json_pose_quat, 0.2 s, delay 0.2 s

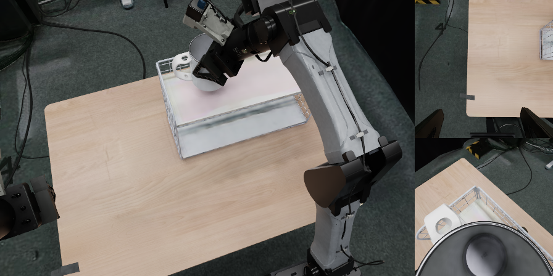R 475 -108 309, 47 51 -72, 74 -68 0, 82. L 273 276 324, 48 0 -87, 3 -100 1, 91. Camera 59 30 812, 42 -14 -90, -32 -95 0
{"right": {"position": [0.475, -0.108, 0.309], "rotation": [0.152, -0.849, -0.372, -0.343], "gripper": 0.082}, "left": {"position": [0.273, 0.276, 0.324], "rotation": [0.002, 0.968, 0.014, 0.250], "gripper": 0.091}}

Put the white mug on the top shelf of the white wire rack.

{"right": {"position": [0.475, -0.109, 0.305], "rotation": [0.153, -0.852, -0.370, -0.338], "gripper": 0.041}, "left": {"rotation": [0.002, 0.968, 0.014, 0.251], "gripper": 0.092}}
